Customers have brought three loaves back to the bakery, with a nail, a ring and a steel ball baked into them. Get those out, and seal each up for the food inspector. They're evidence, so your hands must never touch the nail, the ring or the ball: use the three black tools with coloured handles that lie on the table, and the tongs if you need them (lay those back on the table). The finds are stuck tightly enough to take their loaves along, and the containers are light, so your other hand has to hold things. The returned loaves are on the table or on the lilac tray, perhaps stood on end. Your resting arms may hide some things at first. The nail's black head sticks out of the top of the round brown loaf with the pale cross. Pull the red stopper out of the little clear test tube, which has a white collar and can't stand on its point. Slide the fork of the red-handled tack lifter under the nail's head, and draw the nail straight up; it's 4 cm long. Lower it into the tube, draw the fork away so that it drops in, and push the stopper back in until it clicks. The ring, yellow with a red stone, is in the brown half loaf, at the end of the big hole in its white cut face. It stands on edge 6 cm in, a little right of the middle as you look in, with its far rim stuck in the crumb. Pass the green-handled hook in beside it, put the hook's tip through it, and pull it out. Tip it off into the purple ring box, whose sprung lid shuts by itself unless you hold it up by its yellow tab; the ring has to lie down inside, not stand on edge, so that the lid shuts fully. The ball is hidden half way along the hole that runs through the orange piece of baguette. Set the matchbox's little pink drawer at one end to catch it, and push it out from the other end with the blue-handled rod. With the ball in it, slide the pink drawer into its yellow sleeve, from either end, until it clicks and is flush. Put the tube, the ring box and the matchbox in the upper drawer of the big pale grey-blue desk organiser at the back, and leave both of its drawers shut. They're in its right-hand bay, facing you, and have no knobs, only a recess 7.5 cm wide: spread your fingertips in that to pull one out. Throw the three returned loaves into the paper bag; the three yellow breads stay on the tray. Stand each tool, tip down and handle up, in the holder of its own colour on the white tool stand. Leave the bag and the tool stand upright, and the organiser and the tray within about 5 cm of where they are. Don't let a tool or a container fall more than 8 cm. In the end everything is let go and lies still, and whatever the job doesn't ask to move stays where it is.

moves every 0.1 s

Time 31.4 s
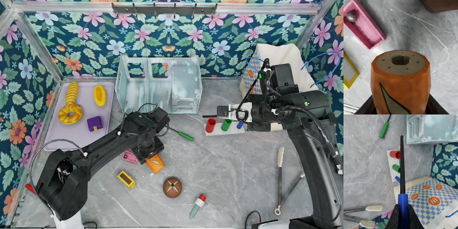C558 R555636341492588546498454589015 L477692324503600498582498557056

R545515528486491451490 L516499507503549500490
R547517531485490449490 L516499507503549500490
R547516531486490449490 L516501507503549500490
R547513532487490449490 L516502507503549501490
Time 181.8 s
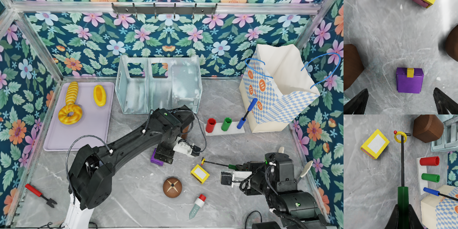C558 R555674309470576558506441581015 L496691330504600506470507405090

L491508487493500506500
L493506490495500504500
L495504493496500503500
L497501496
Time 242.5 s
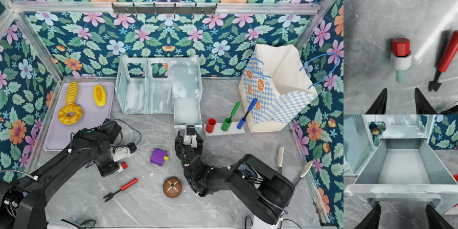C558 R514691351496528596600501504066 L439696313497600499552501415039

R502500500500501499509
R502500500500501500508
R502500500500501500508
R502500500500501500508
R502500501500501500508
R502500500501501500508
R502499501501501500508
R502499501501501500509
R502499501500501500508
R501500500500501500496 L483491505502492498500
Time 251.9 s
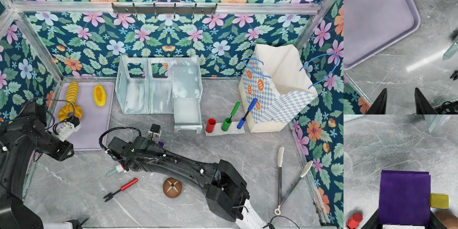C558 R480686325514588546596500471055 L403678322507599515589500455039

R519435515502496500490
R526449526502494500490
R532460532502493500490
R528467532503491502490
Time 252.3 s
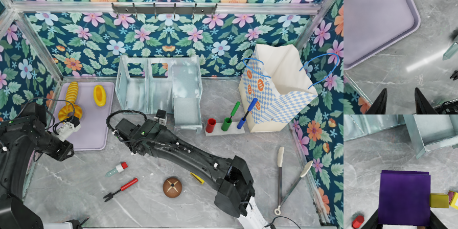C558 R488676334515588545597497474055 L403678322507599515589500455039

R526474533503490502490
R521478534504488503490
R518480537505488505490
R511480529505490505490
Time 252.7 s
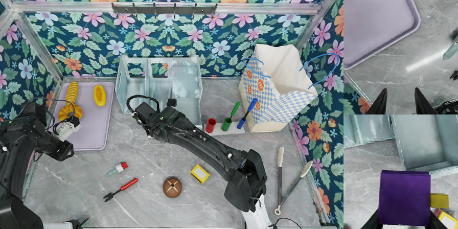C558 R498676344513589544598494482055 L403678322507599515589500455039

R510477530506490506490
R510476533507489506490
R514476537507488506490
R511475531507491506490
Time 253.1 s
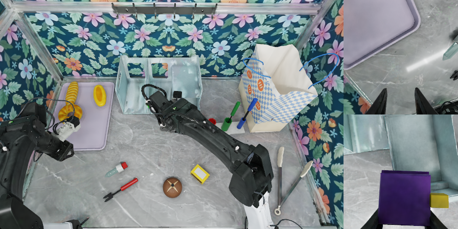C558 R504677354509589544599495489055 L403678322507599515589500455039

R512475533508490506490
R509476531508490506490
R508477531508489506490
R507477529508491506490
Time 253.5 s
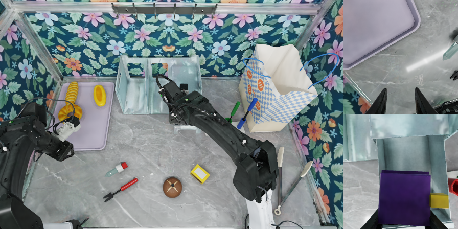C558 R509677362505590544600496496055 L403678322507599515589500455039

R505481526508492506490
R500484521507493506490
R497486518507494506490
R496488516507495505490
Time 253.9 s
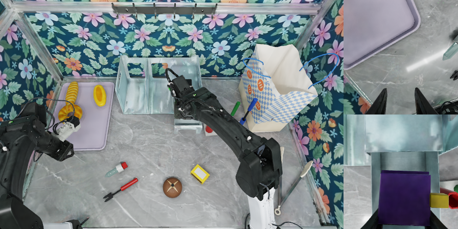C558 R512677367501589545600498501055 L403678322507599515589500455039

R497489515507496505490
R497490515506497504490
R497490515506497504490
R497490516507498504490
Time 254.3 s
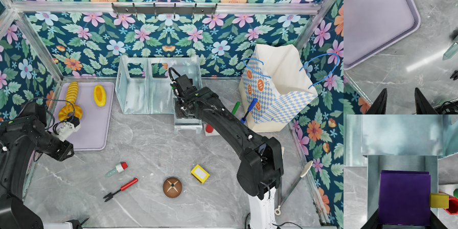C558 R514678368500589545600498504055 L403678322507599515589500455039

R496490515507498505490
R495491513506499504490
R494491511505499504490
R494490510505499504490
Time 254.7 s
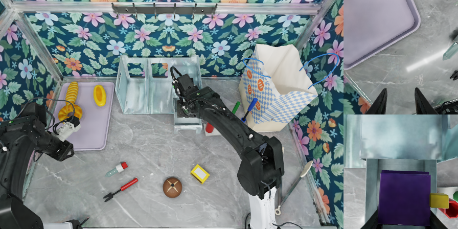C558 R514678369499589546600499505055 L403678322507599515589500455039

R493490510505499504490
R494490510506499504490
R494490509505500503490
R496491507504500503490
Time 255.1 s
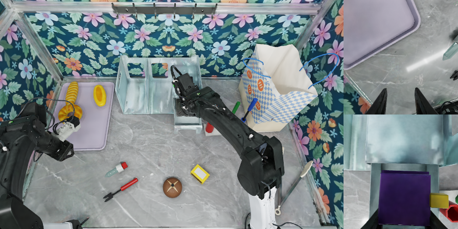C558 R513677371497588548600501506055 L403678322507599515589500455039

R498493504503500502490
R498494503
R499495502
R500496500
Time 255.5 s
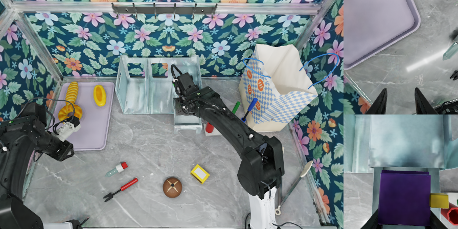C558 R512677372496587550600502506055 L403678322507599515589500455039

R500496500
R501496499
R500497499
R500497499
R501497499
R500497499
R500497499
R501497500
R501497500
R501497499
R500497499
R500497499
R500497500
R501498500
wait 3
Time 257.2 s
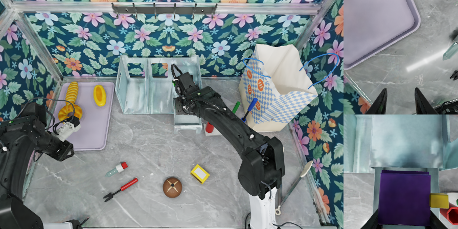C558 R512676372495586550600502506055 L403678322507599515589500455039

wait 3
R499505501500499500490
R497510503500497501490
R497517504
R497524505
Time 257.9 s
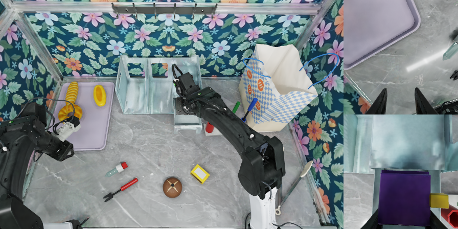C558 R512677373494586550600503507055 L403678322507599515589501455039

R498530503
R497532503
R497533502
R498531501500500500490
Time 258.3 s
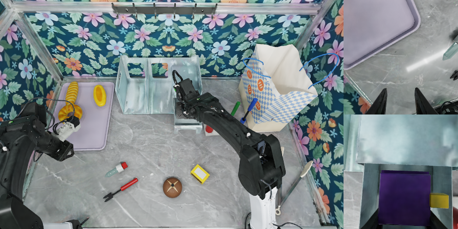C558 R513684372494587550600502508055 L403678322507599515589501455039

R498527501499500500490
R499524501498500499490
R499520505
R500520507497500498490
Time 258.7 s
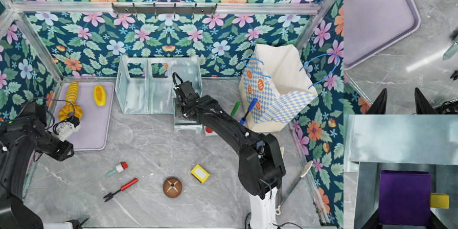C558 R513686373494586550600503508055 L403678322507599515589501455039

R500521513496500498490
R499521518496500498490
R499522519496499498490
R499523518496499498490
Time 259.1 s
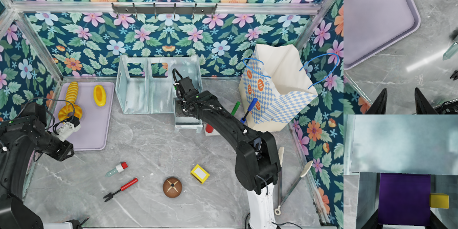C558 R513686376494587549600502508055 L403678322507599515589501455039

R499522520
R500521518
R500518515
R497517511
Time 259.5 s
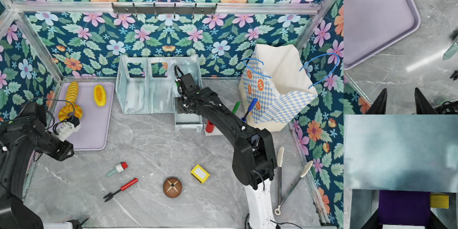C558 R514687380494587549600502508055 L403678322507599515589501455039

R495518512499500499490
R496518512
R496518514
R496518514
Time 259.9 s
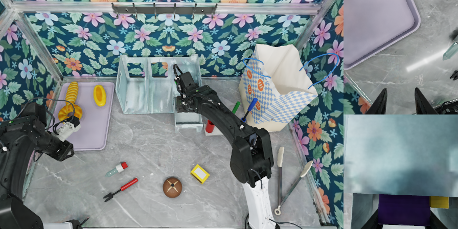C558 R513687381495588548600501508055 L403678322507599515589501455039

R496518513
R497518512
R497518512
R496518512
R497518512
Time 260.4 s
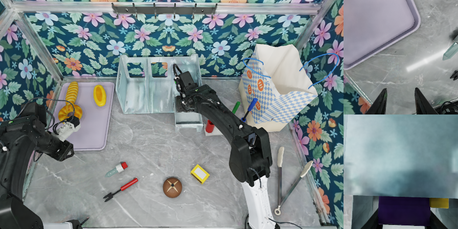C558 R513688383495588548600502508055 L403678322507599515589501455039

R497517511
R499512503
R499504498
R499499496
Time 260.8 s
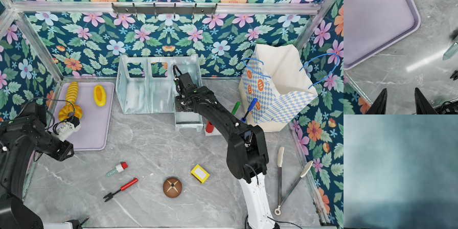C558 R513692385495587549600502507055 L403678322507599515589501455039

R499499496
R499499496
R500499497
R501499497
R501499497
R501499497
R501499498
R501499498
R501499498
R501499498
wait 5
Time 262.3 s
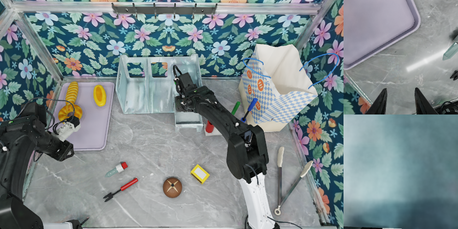C558 R513692385495587548600502507054 L403678322507599515589501455039

R501499499500500500514
R501499499500500500509
R500499499500500500506
hold
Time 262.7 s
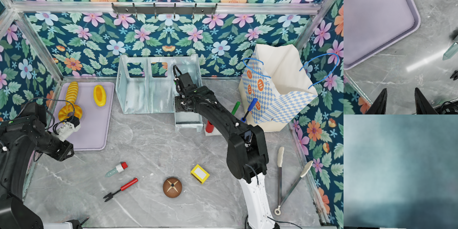C558 R513692385495588548600501507061 L403678322507599515589501455039

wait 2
R501487494
R501474489
R502463484
R502452481501501501500
R503453475500505501500
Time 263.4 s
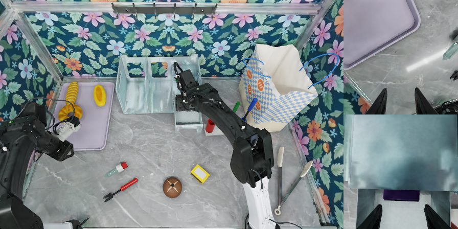C558 R514682380495588548600501507062 L403678322507599515589501455039

R503462469498508501500
R504477461495512500500
R506485457494515500500
R508493457493516500500
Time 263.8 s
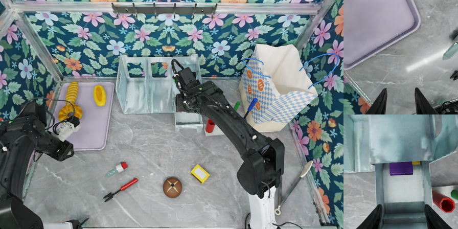C558 R514670369498588547600503498062 L403678322507599515589501455039

R510498456493518499500
R511499456493519499500
R511499454493520499500
R511502453494520499500
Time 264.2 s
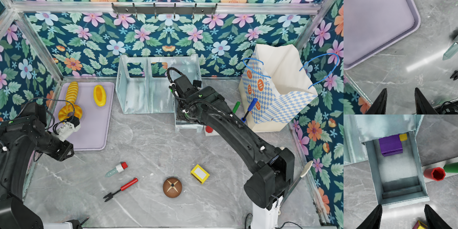C558 R516667355505591542598503482062 L403678322507599515589501455039

R511506453495521499500
R511509457495520498500
R511517461497519498500
R511525463499518497500
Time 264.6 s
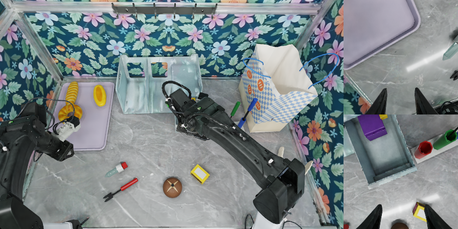C558 R519668340512592537594502466062 L403678322507599515589501455039

R511529464499517496500
R507530469502516497500
R504531473504516498500
R506534473505516498500
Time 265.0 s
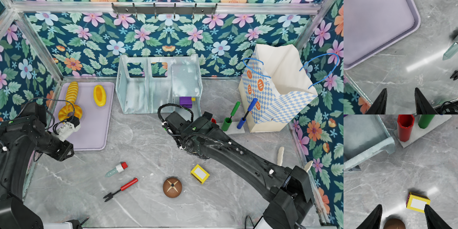C558 R521677328520592535589498454062 L403678322507599515589501455039

R504524483505513498500
R504524484505512498500
R504526482506513498500
R506531475505513496500
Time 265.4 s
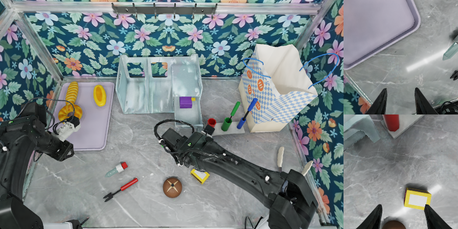C558 R522684320524590536584500445062 L403678322507599515589501455039

R506525480504511496500
R505521485504511497500
R507519488504510497500
R507519486503509496500
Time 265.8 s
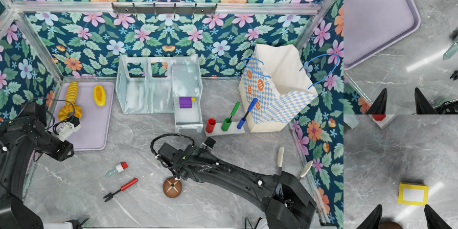C558 R522690314527589536579501438062 L403678322507599515589501455039

R507517487502507496500
R507515490502506496500
R508514492502505496500
R508513493501505495500
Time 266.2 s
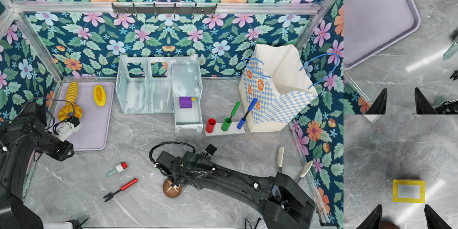C558 R523693311528589536576503435062 L403678322507599515589501455039

R507511493501504495500
R507511493501504495500
R508513492500503494500
R509512494500502494500
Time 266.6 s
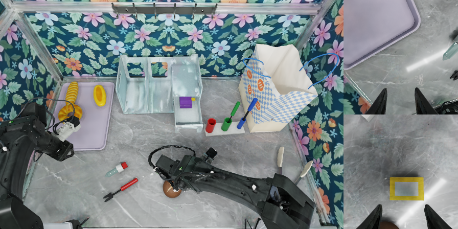C558 R522694309529589536573504432062 L403678322507599515589501455039

R508510496500502494500
R508508498500501494500
R508507499500501494500
R508507499499500493500
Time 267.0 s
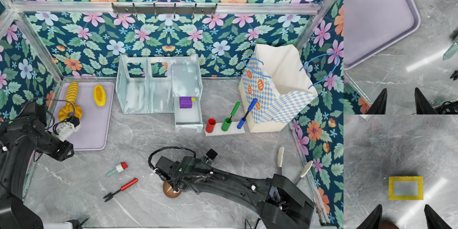C558 R522695308529588537573505431062 L403678322507599515589501455039

R508507498499500493500
R508507498499500494500
R507507497498500494500
R506506497498500495500
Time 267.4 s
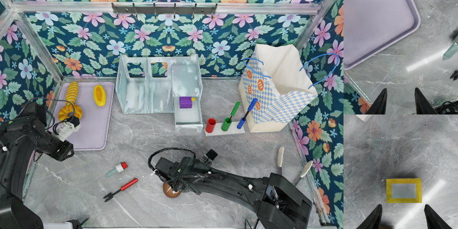C558 R524696308532587537573502431062 L403678322507599515589501455039

R504503498499500497500
R502501499
hold
hold
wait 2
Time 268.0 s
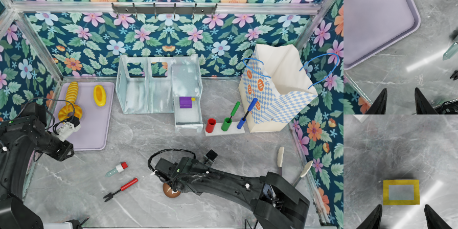C558 R524697308534587536573500431062 L403678322507599515589501455039

R501504502500500500530
R502508504500499500530
R502512506500499500516
R500514509
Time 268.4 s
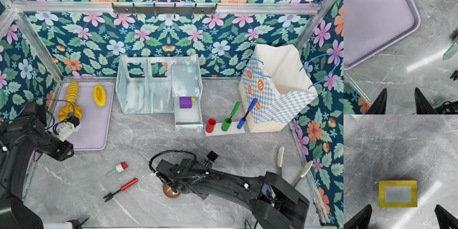C558 R526699308535586536573499432091 L403678322507599515589501455039

R500517511501498502500
R500517512
R500515511
R497512511
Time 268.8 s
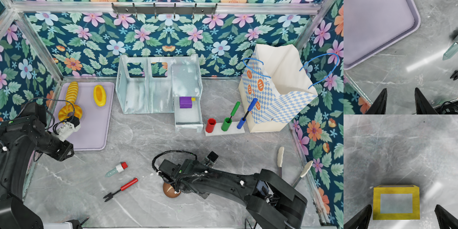C558 R527703309535587536573498432091 L403678322507599515589501455039

R497511510
R498511510
R499511510
R499510509
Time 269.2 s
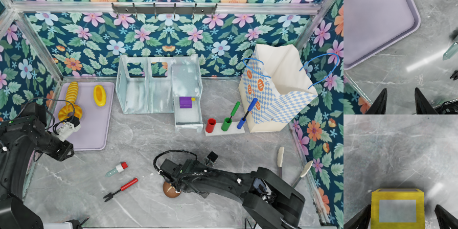C558 R527706310534587536574499432091 L403678322507599515589501455039

R498509509
R498506508
R497504507
R498502506
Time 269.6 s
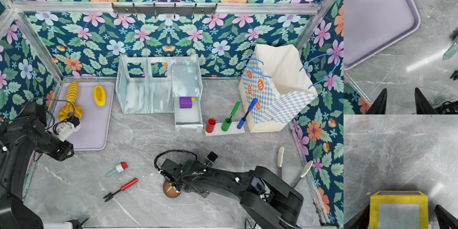C558 R528708311534587537574499433091 L403678322507599515589501455039

R498502506
R498502505
R498502505
R499501504
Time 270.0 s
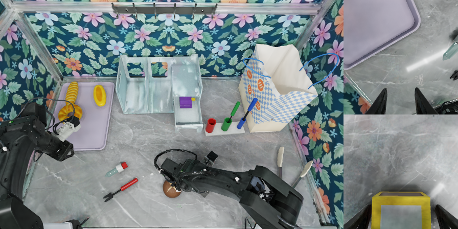C558 R527708311533587537574500433091 L403678322507599515589501455039

R499501503
R500500502
hold
hold
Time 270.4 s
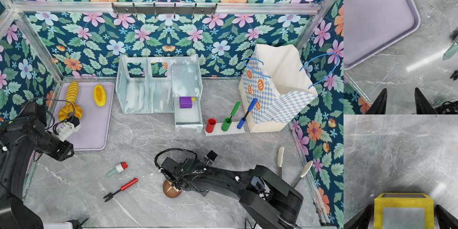C558 R527708312533587537574501433091 L403678322507599515589501455039

hold
hold
R500500500500500500461
R500500500500500500461
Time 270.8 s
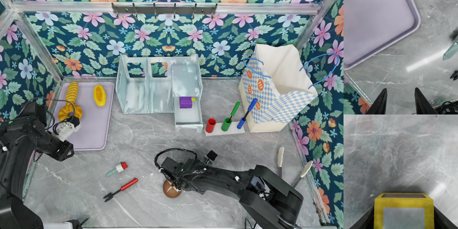C558 R527708312533587537574501433069 L403678322507599515589501455039

R500500500500500500479
R500500499499500500490
R500500499499500500490
R500500499499500500490
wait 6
R499486502498497500490
R498472505497494500490
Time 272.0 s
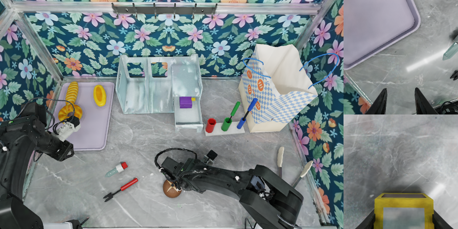C558 R528708312534587537575499434064 L403678322507599515589501455039

R494459513495486502490
R489449520493479505490
R486445526490470506490
R485446529487462505490
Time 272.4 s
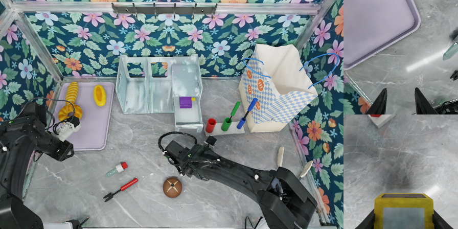C558 R526695320525590535585496448064 L403678322507599515589501455039

R483449530485456505490
R482449529485453505490
R480449528484451506490
R479452526484451505490
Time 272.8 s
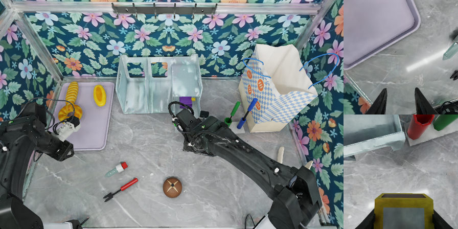C558 R523678332509595528599495485064 L403678322507599515589501455039

R479461523484451504490
R481466520484451504490
R482474518489452505490
R483479518494453507490
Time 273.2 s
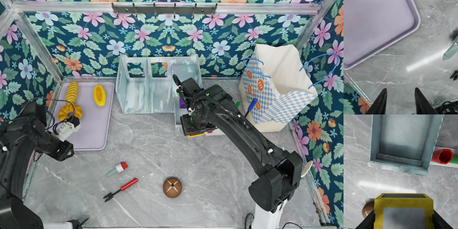C558 R519668343497599517596498528064 L403678322507599515589501455039

R483490517500453508490
R480496522506453511490
R478501527511453513490
R474502535515453516490
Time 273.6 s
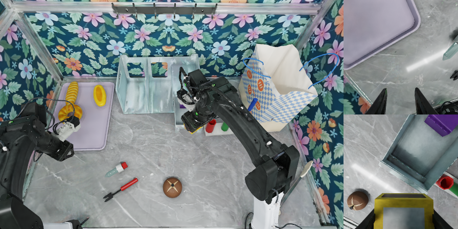C558 R518669349486598513576503565064 L403678322507599515589501455039

R472504538517452517490
R470505540518452518490
R469504540519452518490
R468500540520452519490
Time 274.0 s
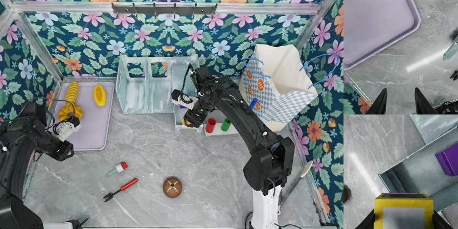C558 R516674357471595512548503588064 L403678322507599515589501455039

R467494540521451521490
R468491539522451522490
R473488526517464518490
R478487511511476513490
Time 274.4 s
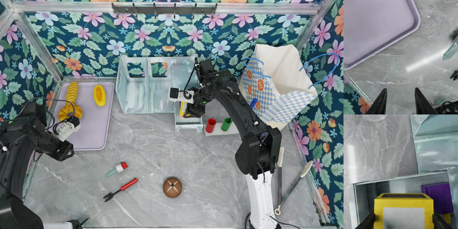C558 R511678370453588509506493600064 L403678322507599515589501455039

R482484499506486510490
R483481498505491509490
R484483499504494508490
R485485500503496508490
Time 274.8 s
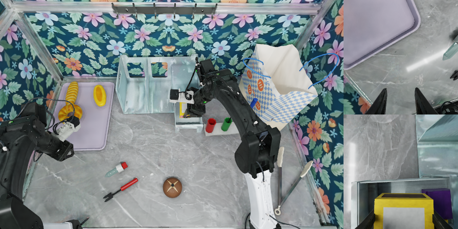C558 R510677370450586507499491600064 L403678322507599515589501455039

R488486501503498507490
R490490501502499505490
R493492501502499503490
R495494501
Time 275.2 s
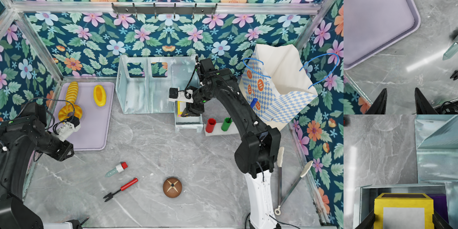C558 R507675369446584507497490599064 L403678322507599515589501455039

R497495501
R499497501
R501498501
R501498501
